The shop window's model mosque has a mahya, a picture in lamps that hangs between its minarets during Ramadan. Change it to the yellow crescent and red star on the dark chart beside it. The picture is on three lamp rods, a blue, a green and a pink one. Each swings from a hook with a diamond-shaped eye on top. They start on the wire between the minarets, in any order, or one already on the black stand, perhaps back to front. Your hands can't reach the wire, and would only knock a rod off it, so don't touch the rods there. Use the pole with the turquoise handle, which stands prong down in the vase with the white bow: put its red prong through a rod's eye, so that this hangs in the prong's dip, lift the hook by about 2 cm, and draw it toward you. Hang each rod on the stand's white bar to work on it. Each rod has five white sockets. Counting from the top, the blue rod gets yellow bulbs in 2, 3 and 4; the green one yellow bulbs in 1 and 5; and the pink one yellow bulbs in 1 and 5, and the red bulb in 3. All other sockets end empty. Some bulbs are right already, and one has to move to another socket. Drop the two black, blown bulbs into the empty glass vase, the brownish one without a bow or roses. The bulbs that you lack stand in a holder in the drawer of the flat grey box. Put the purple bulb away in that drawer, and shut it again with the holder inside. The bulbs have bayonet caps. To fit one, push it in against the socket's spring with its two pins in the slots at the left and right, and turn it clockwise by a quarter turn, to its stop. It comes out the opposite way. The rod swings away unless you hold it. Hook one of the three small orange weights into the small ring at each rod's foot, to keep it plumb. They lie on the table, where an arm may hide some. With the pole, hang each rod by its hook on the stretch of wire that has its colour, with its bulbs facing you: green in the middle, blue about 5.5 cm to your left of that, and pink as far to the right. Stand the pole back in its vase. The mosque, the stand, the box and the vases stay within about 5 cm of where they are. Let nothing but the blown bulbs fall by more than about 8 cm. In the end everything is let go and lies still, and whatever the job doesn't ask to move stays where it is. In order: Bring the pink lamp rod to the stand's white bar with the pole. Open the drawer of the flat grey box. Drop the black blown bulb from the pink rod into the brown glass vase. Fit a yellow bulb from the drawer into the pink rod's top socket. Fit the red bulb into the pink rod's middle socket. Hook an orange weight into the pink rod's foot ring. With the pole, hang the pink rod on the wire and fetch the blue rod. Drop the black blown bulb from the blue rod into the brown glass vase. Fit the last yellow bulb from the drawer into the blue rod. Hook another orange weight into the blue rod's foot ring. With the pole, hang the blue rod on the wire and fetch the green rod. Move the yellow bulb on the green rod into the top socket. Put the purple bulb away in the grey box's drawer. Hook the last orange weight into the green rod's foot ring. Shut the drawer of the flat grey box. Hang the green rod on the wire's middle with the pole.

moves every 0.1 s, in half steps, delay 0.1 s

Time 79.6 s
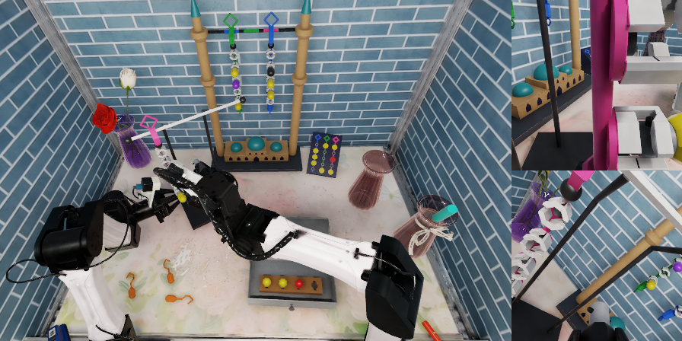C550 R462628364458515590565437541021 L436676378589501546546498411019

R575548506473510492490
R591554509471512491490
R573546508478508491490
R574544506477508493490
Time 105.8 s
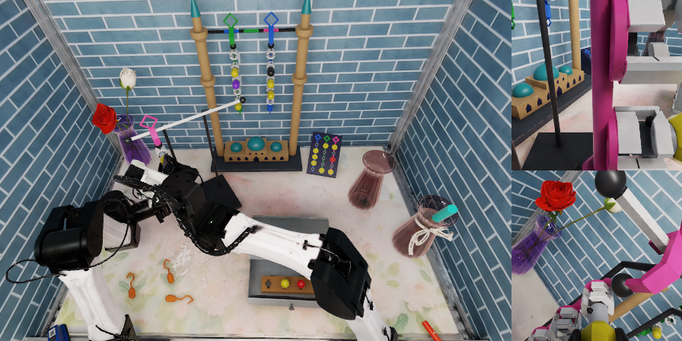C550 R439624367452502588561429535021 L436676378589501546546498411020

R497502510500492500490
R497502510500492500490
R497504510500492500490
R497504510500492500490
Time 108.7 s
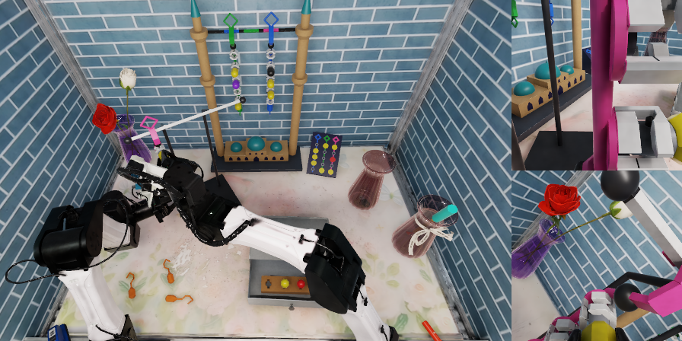C550 R437625372449502586558427536021 L435676379588501547547496412020

R493502517503512497490
R488500517502510499490
R489500515502508501490 L501502496
R492502512502506501490 L502502494505504504490
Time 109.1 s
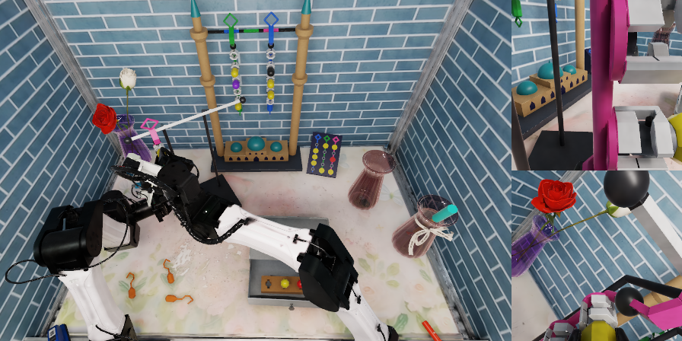C550 R436624373452502588558426533021 L435676379587501548548495413019

R495504509 L505504491505504504490
R496504507492504520490 L505504491505504504490
R496504507481504542490 L505504491505504504490
R496504507471504560490 L505504491505504504490
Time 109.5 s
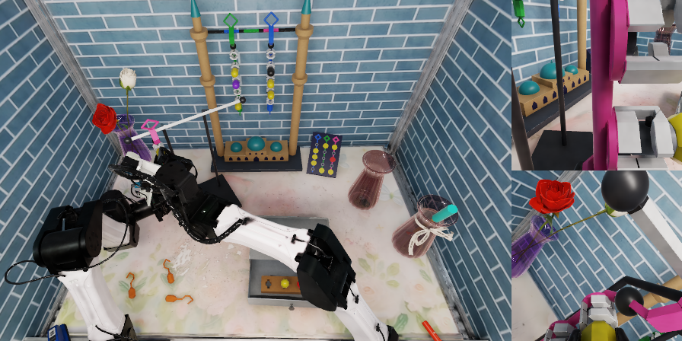C550 R435624374453502588561428533021 L434676380587501549549495413019

R495504509466502571490 L505504491503504503490
R495502509465502575490 L507504492504504501490
R495502509463502579490 L507504492504504501490
R495502509474502559490 L507504492504504501490
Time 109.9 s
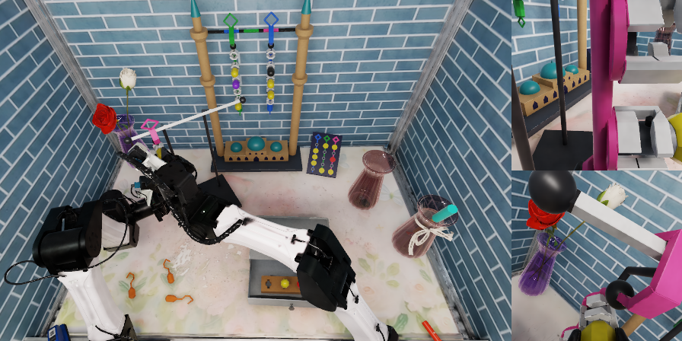C550 R435624373454502589579455542021 L434676380587501549549496413019

R493502508484502539490 L507504492504506501490
R493504508491502522490 L507504492504506501490
R493504508496502513490 L507504492504504501490
R495504509497502510490 L507504492504504501490
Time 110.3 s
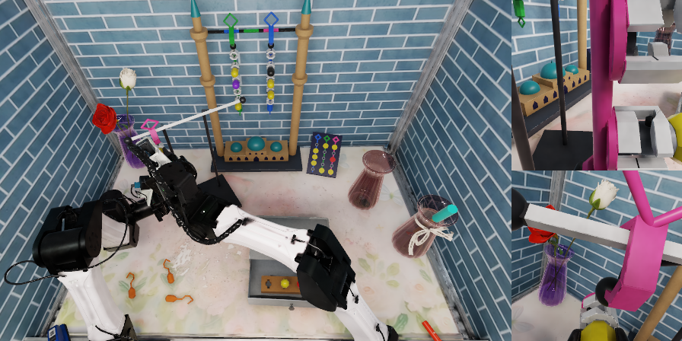C550 R435624373454502589586474545021 L434676380587501549549496413019

R493504508500502506490 L507504492504504501490
R496504507 L507504492504504501490
R496504507 L505504491503504503490
R496504507 L507504492503504503490
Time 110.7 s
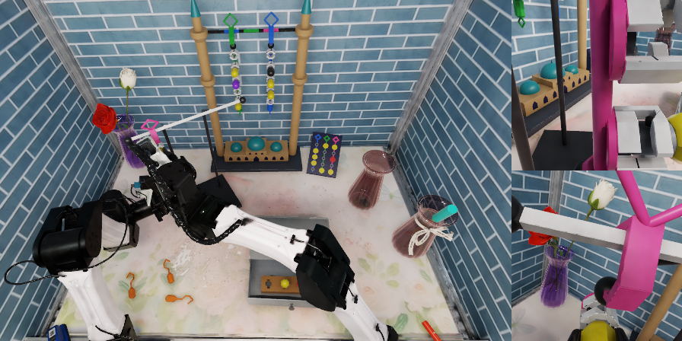C550 R435624373455502589586476544021 L434676380587501549549495413019

R496504507 L507504492503504503490
R496504507 L507504492503504503490
R496504507 L507504492504504501490
R496504507 L507504492504504501490
R496502507481500540490 L507504492503504503490
R496504507464500577490 L506504494503504503490
R496504507448498608490 L506504494503504503490
R496504507442498622490 L506504494503504503490
R496504507438498629490 L506504494503504503490
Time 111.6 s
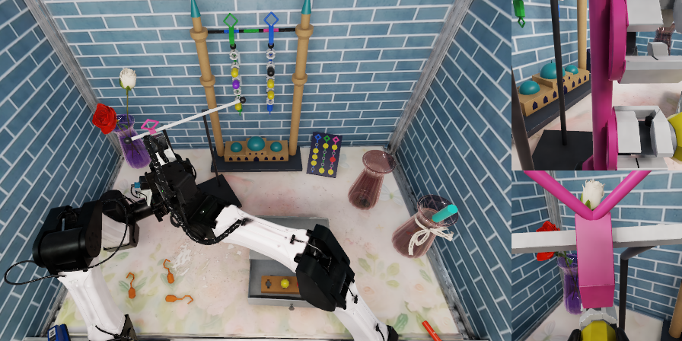C550 R435624373455502589589512544021 L434676380587501549549495413019

R494504506436498633490 L506504494504504501490
R496502507455498599490 L506504494504504501490
R496498505473500563490 L506504494503504503490
R500498500488500534490 L506504494503504503490
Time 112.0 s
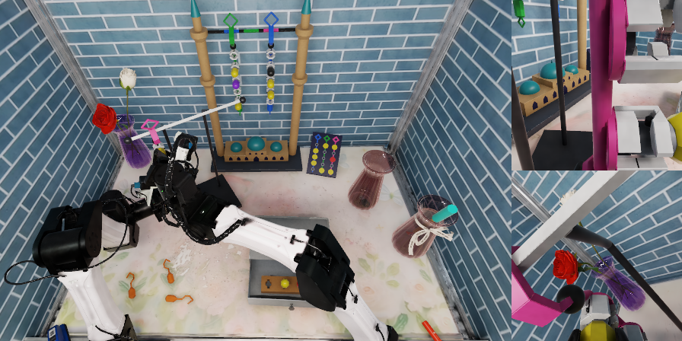C550 R435624373455502589567567532021 L434676380587501549549495413019

R502498494495500517490 L506504494504504501490
R505500489499500510490 L506504494504504501490
R507500483 L504504493504504501490
R511502478 L506504494503504503490
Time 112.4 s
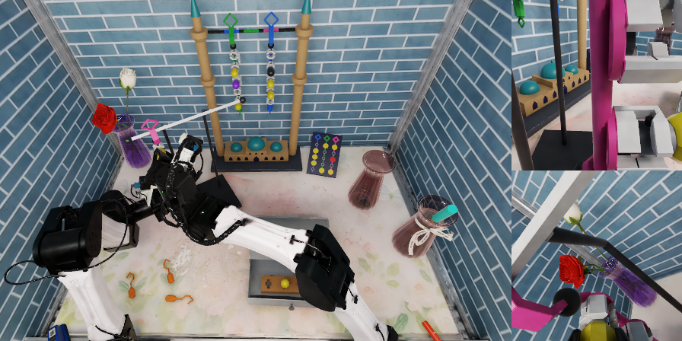C550 R435624373456501590560575529021 L434676379587501549549496413019

R512502474498498499490 L506502495
R509500478499498498530 L503500497
R507498483499496498530
R503500484499496496519
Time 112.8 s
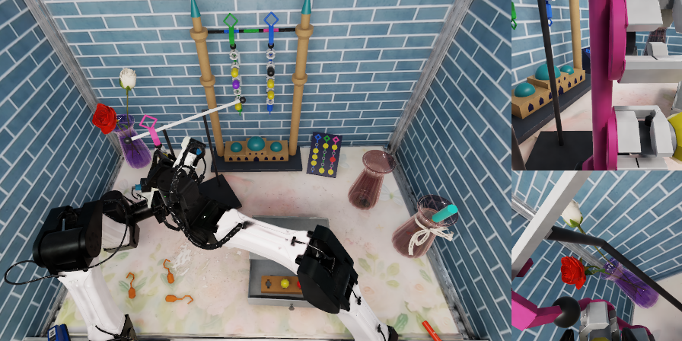C550 R436624372457500590558576528040 L435676378589501546546500411019

R501502482497496495500 L496502507493496496490
R501502482498496493500 L494502506493496496490
R501502484498496493500 L494502506492496498490
R515510465495498494500 L494504506492496498490
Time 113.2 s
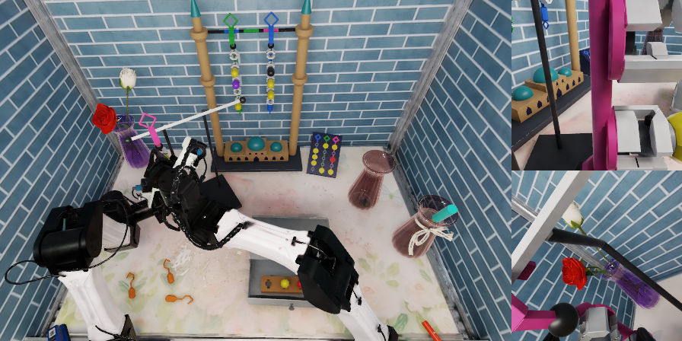C550 R436624372456499590558577529050 L436675378589501545545501411019

R526516447492502493500 L493504508492496498490
R538532436484502491492 L493504508490496497490
R536540431478502491492 L493504508492496498490
R522550442476500489500 L494504506492496498490
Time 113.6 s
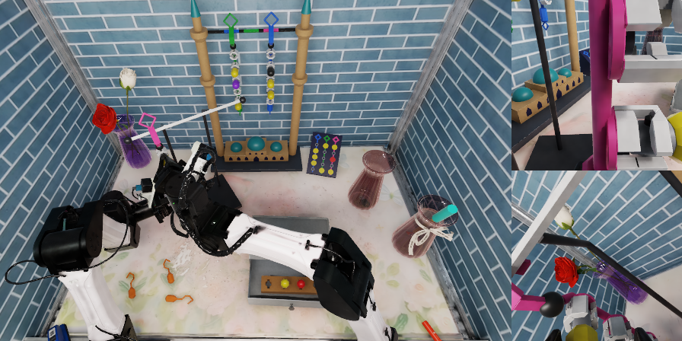C550 R444625366459503591559577524044 L436675378589500545545502411019

R526568449469500484500 L494504506492496498490
R535584452464502481500 L494504506492496498490
R539588453463502478500 L496502507492496498490
R547582448461504478500 L496502507494496498490
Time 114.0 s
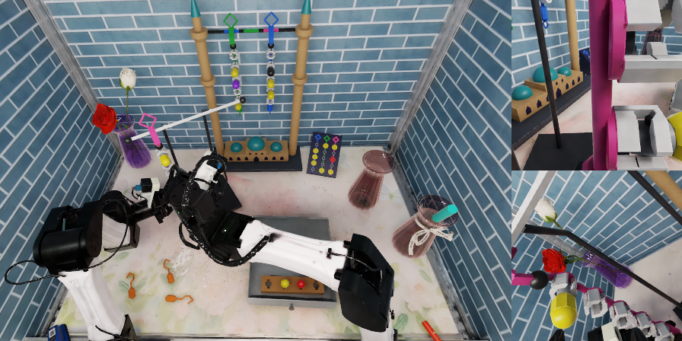C550 R450629360461515591561578514042 L436676378589501545545500411019

R554580445458504479500 L496500507497496497490
R551580449461504478500 L496500505
R556584446459504477500 L498500506
R559590443455504476500 L498500506
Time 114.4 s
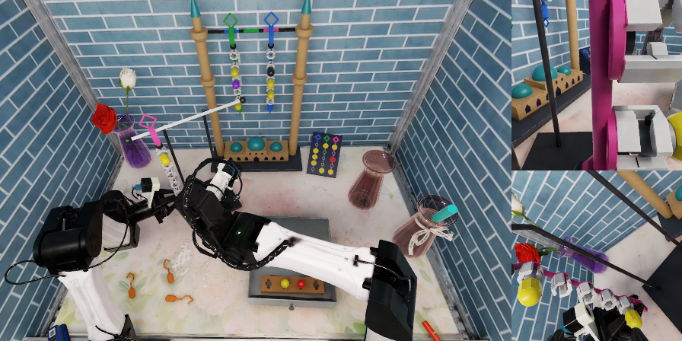C550 R460633354465530589564577499042 L436676378589501545545499411019

R552588447459502477500 L498500506
R553588441454502478500 L499498504
R558590438453502477500 L497498503
R550584444456500478500
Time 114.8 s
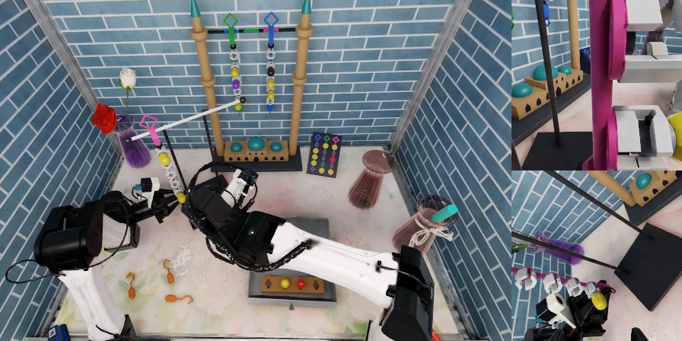C550 R469638349470545584566574484042 L436676378589501546546498411019

R557584442454500478500
R564586440451500477500
R557582444457500476500
R565582445453502475500
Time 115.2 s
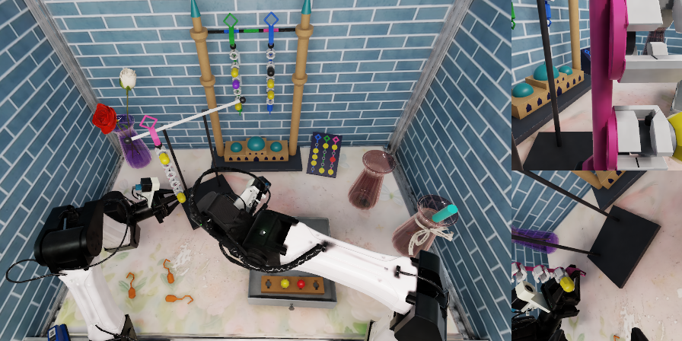C550 R476643342473560575567568471042 L436676378589501546546498411019

R571584440451502475500
R562578446455502476500
R568578441453502475500
R571580438451502477500
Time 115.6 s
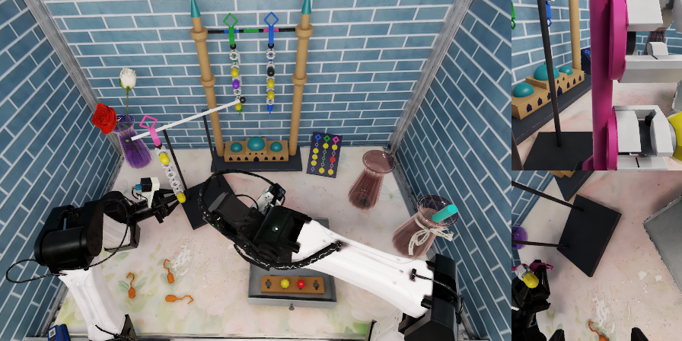C550 R485649337477573565569559458042 L435676378589501546546498411019

R563576444454500478500
R569576439453502477500
R572576436451502477500
R564570440455500476500
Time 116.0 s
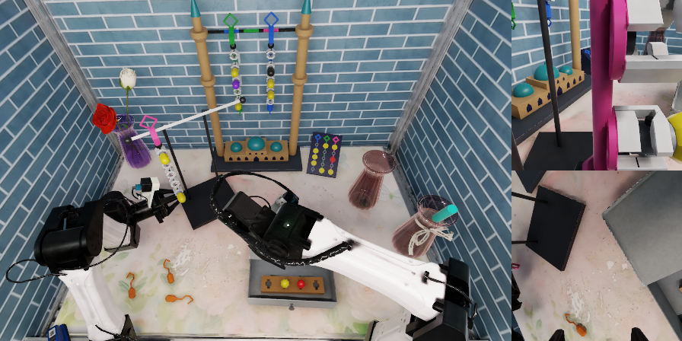C550 R493654332481583553569549447042 L435676378589501546546498411019

R571570438451500477500
R575572433449500476500
R567568439453500477500
R572568434451500477500
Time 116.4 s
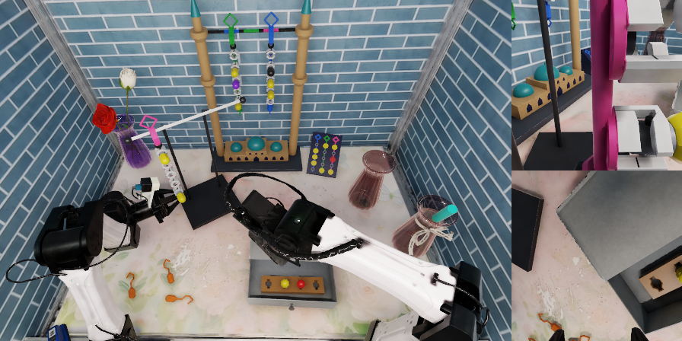C550 R503660327486591539569537437042 L435676378589500546546498411019

R575568433448500478500
R567560439454498478500
R563562444456500480500
R561564450457500483500
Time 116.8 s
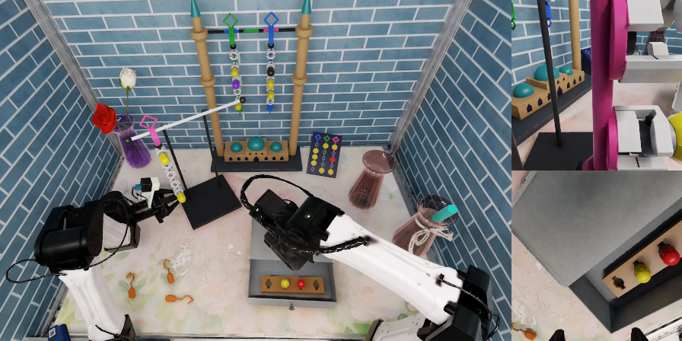C550 R511666323491596525567524430042 L435676378589500546546498411019

R559580457461502484500
R547582464469500486500
R527568466474496490500
R519558466478494489500
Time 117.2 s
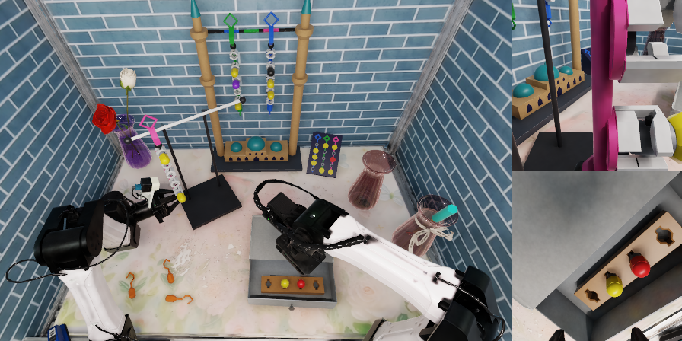C550 R519675321495599514564514425042 L435676378589500546546498411019

R517548465478494489500
R520548462479494487500
R522544461477494487500
R522540463479494485500
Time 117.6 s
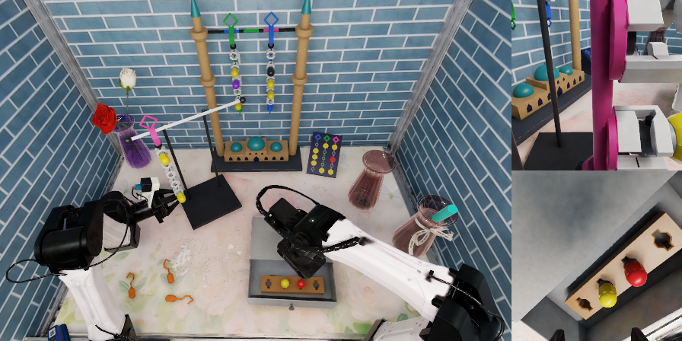C550 R520680320495599512564512425042 L435676378589500546546498411019

R522538463479496485500
R522538463479496485500
R522538461477496485500
R522536461477496485500
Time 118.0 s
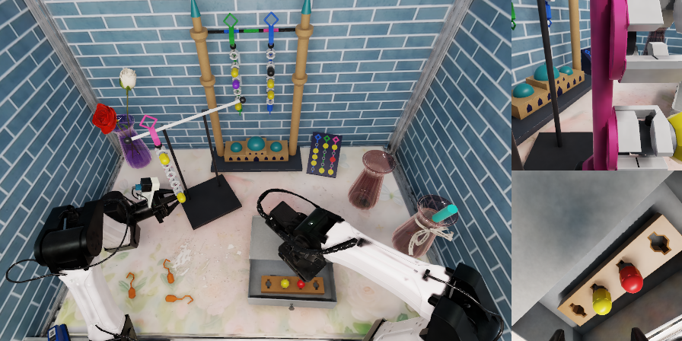C550 R521683320496599511565511424042 L435676378589500546546498411019

R522532463479496485500
R522530463479496485500
R519526464479496485500
R519524464479496485500
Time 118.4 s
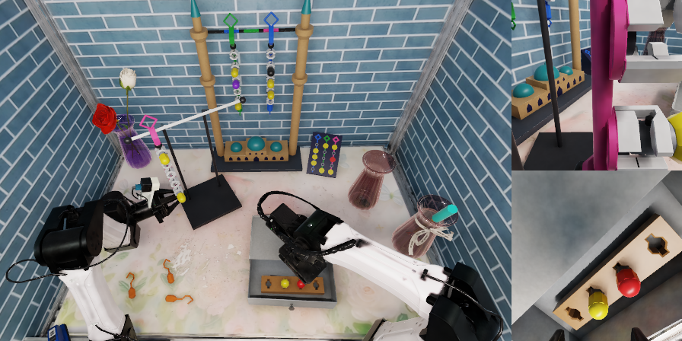C550 R521685319497599510565510424042 L435676378589500546546498411019

R519522464479496485500
R519522466479496485500
R518522468481496486500
R516520474483496488500
R513512479488496492500
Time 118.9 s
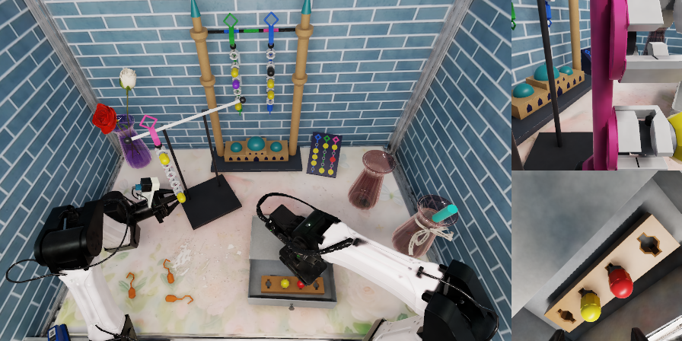C550 R522686317499600506565505424042 L435676378589500546546498411019

R508504488493498496500
R504502495
hold
hold
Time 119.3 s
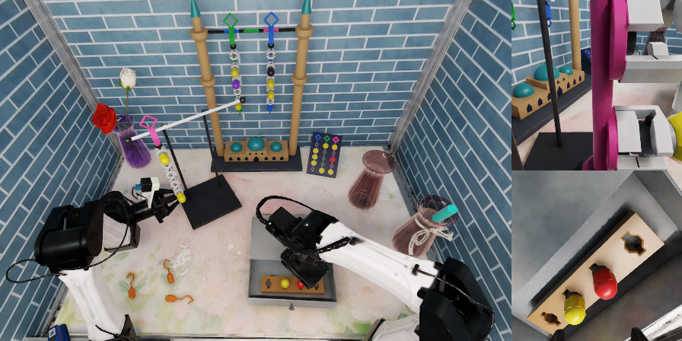C550 R523687315502600502566500425042 L435676378589500546546498411019

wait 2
R495518511510500503500
R490538520518502503500
R492550514518500503500
R492546514518500503500
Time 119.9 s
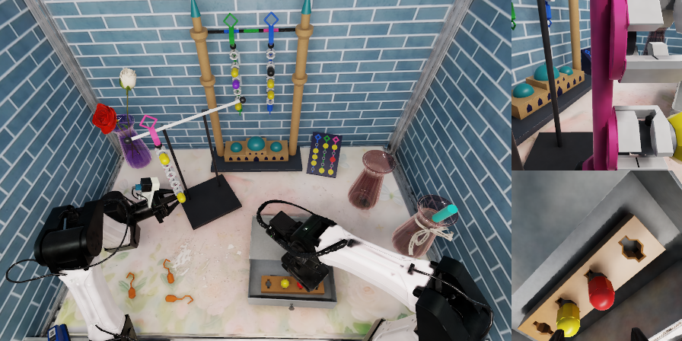C550 R524692314503600502567500425042 L435676378589500546546498411019

R491536516516502503500
R492530519516502503500
R490526520513502504500
R492528519511502503500
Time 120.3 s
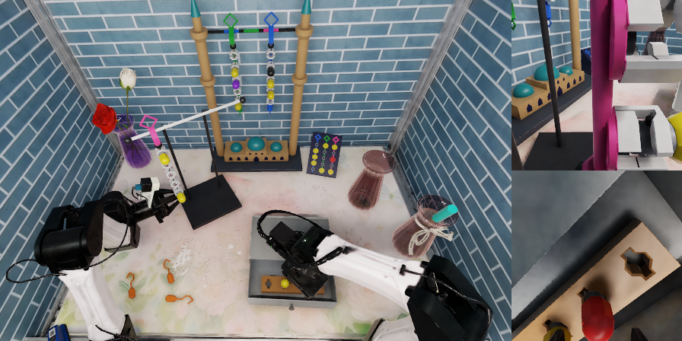C550 R524699314503600505567502426042 L435676378589500546546498411019

R496528513508502500500
R502526507505502497500
R501516509505502497500
R499508510506502500500
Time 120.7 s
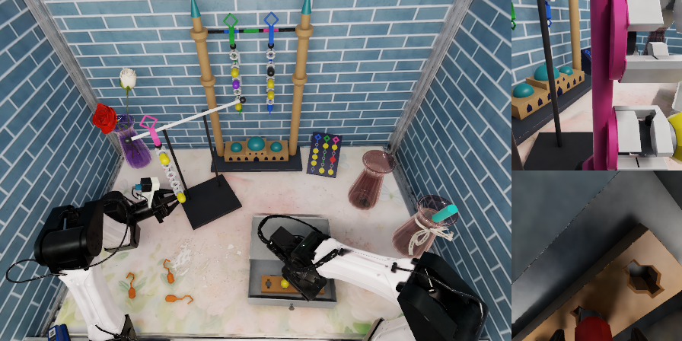C550 R525704313503600504567501426042 L435676378589500546546498411019

R496500513508502500500
R498498512508502500500
R498498512508502500491
R499498510506502500491
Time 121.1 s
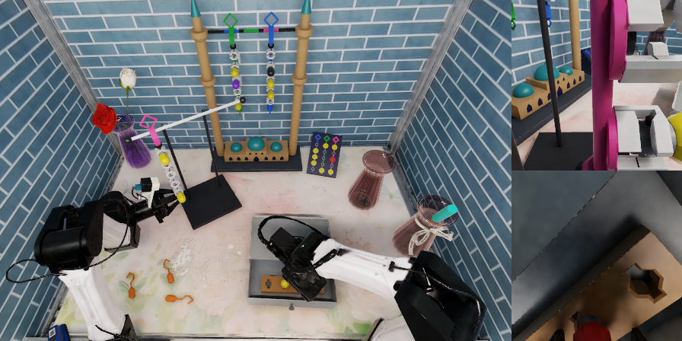C550 R525705313503600505567501426040 L435676378589500546546498411019

R499498510506502500482
R498496506504502499482
R499498504504502499482
R499498502502502501485
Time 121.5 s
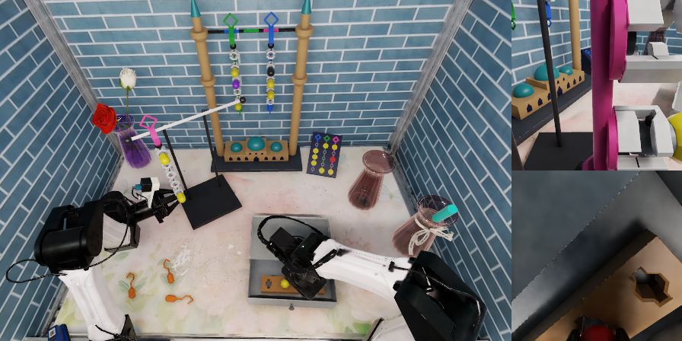C550 R525705314504600507567503426022 L435676378589500546546498411019

R499498502502502501491
R499498502500500500491
R496488505505500506491
R494478506508500509490
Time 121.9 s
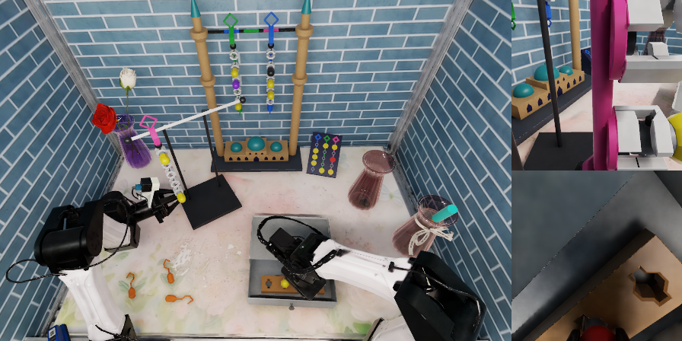C550 R525705314504600507567503425022 L435676378589500546546498411019

R498468501508500509490
R503464497506500508490
R511454491
R514446488498500499490
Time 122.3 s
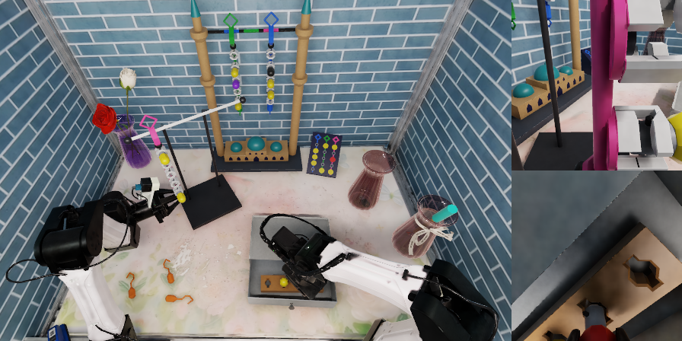C550 R524701315500599512566509426022 L435676378589500546546498411020

R509424499503498497490
R498406514509498499490
R490404526518494495490
R485412529522488490490
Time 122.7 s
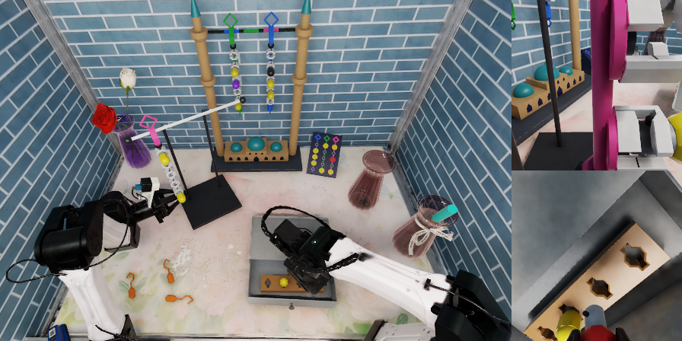C550 R524690316499599515566512426022 L435676378589500546546498411020

R475432526526480483490
R468446528528474477490
R463460531530470471490
R460466534530468469490
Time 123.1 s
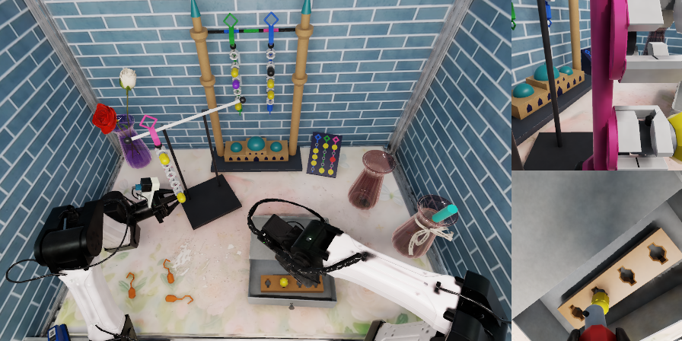C550 R519679319503596528574517435022 L435676378589500546546498411020

R457464537535468469490
R455460539535466469490
R454458540537466469490
R454458542537466469490
